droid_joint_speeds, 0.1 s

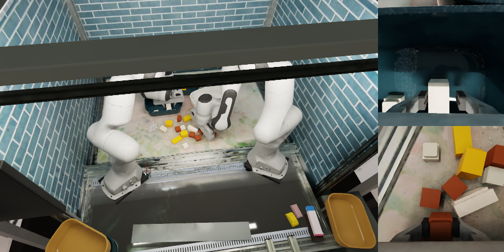R joints -25 20 17 -156 -35 174 9, 217 -66 36, -3 3 -100, 91 41 -2, 31. L joints 14 31 8 -130 -12 160 23, 456 113 32, 0 1 -100, 3 -100 -1, 44. Camera -571 113 1191, 59 -8 -81, -13 -99 0

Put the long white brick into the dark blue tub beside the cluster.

[-0.76, -0.38, 0.79, 0.14, 1.12, -0.45, -1.05, 0.67, 0.00, 0.00, 0.00, 0.00, 0.00, 0.00, 0.00, 0.43]
